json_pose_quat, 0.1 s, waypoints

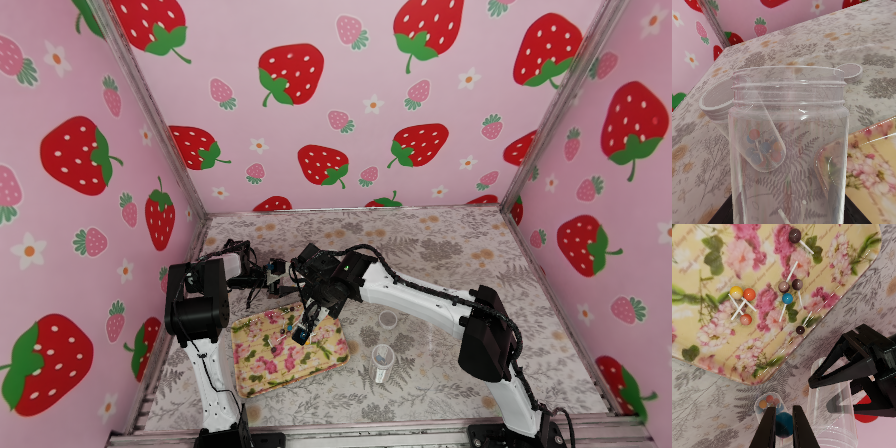R 284 138 151, 25 36 -90, 40 81 43, 13. L 397 186 91, 12 -95 -28, -96 -3 -29, 54. Camera -104 77 866, 68 0 -74, -3 -100 -2
{"right": {"position": [0.284, 0.138, 0.151], "rotation": [0.082, 0.231, 0.947, 0.208], "gripper": 0.013}, "left": {"position": [0.397, 0.186, 0.091], "rotation": [0.321, 0.511, -0.617, 0.505], "gripper": 0.054}}

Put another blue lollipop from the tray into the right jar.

{"right": {"position": [0.354, 0.135, 0.201], "rotation": [0.119, 0.246, 0.924, 0.269], "gripper": 0.007}, "left": {"rotation": [0.320, 0.508, -0.620, 0.505], "gripper": 0.014}}
